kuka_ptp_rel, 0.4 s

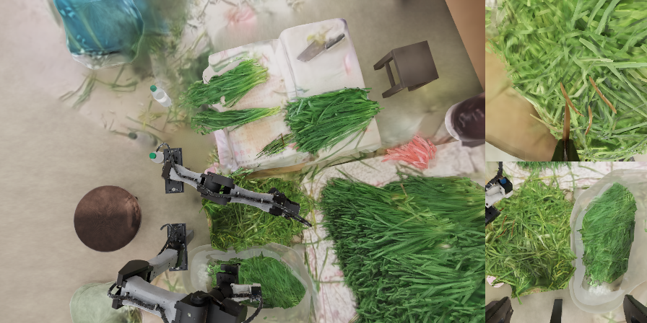R joints -14 78 98 -84 -6 -12, 278 -225 580, 45 -1 -89, -1 -100 0, 93. L joints -21 140 113 -64 -4 27, 439 19 268, 2 7 -100, -75 -66 -6, 4. Camera 305 109 1439, 2 7 -100, 100 -7 1

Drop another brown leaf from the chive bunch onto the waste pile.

R: GRIP(93.2)
L: PTP_REL {A1 -1.96, A2 2.26, A3 -0.52, A4 2.74, A5 -0.20, A6 -0.24}
L: GRIP(22.1)
